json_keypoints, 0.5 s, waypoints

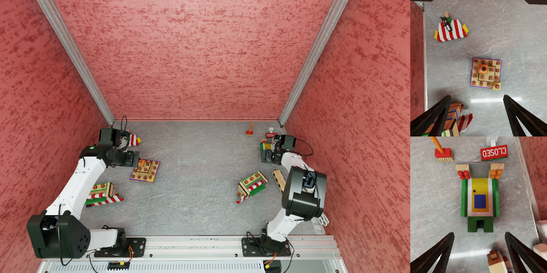R 410 -409 65, 54 -6 -84, -12 -99 -1, 86. L 324 304 180, 47 1 -88, -5 -100 -4, 89. Camera -122 -36 893, 63 -1 -77, -1 -100 1
{"right": {"points": [345.1, -401.4, 165.9, 416.3, -356.1, 65.5, 403.2, -461.2, 64.6]}, "left": {"points": [267.1, 303.4, 285.9, 320.8, 249.7, 178.0, 326.3, 359.0, 181.9]}}

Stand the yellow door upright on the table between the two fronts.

{"right": {"points": [345.2, -401.4, 165.9, 416.3, -355.7, 65.4, 403.2, -461.6, 64.7]}, "left": {"points": [264.8, 304.4, 294.9, 322.1, 250.2, 189.0, 327.2, 359.9, 192.7]}}
